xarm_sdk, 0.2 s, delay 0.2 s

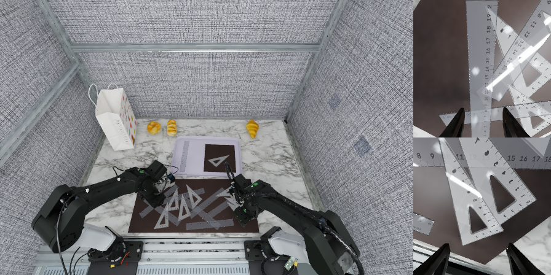R 124 -226 32, -3 -3 -100, 56 -83 1, 70. L 198 169 35, 6 -7 -100, -71 -70 1, 44. Camera -126 -52 876, 64 0 -77, -1 -100 0
right.set_servo_cartesian([123.8, -226.2, 32.0, 179.7, 2.4, 34.1])
right.set_gripper_position(636)
left.set_servo_cartesian([198.3, 168.6, 34.7, 179.3, -5.3, -45.5])
left.set_gripper_position(404)

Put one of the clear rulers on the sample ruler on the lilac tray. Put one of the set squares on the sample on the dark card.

right.set_servo_cartesian([133.7, -221.9, 22.6, 179.7, 0.1, 34.0])
right.set_gripper_position(631)
left.set_servo_cartesian([208.0, 162.2, 28.4, 180.0, -8.0, -45.6])
left.set_gripper_position(392)
